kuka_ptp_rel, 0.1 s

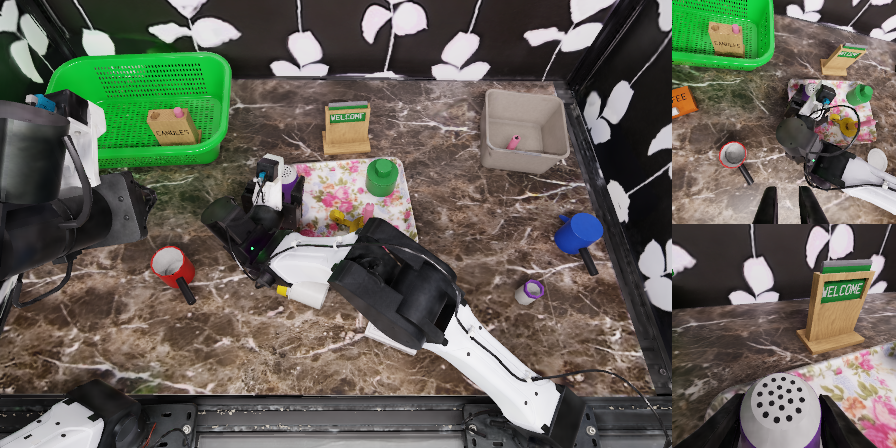R joints 58 149 100 16 71 31, 433 86 52, 95 -27 -18, -27 -96 0, 51. L joints -29 57 76 -68 -9 -30, 238 219 307, 64 -16 -75, 4 -97 24, 16. Camera -3 -2 719, 45 -1 -89, 0 -100 1

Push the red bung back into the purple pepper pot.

R: PTP_REL {A1 0.08, A2 0.02, A3 -0.11, A4 0.27, A5 0.26, A6 -0.16}
R: GRIP(68.7)
L: GRIP(15.9)
